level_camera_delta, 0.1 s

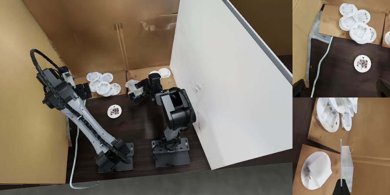R -80 822 536, -69 46 56, -19 -86 47, 1. L -321 610 357, -19 82 54, 94 0 33, 93. Camera 923, -2 88 48, 100 3 0

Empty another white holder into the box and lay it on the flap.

R510499536507503498499 L500500500
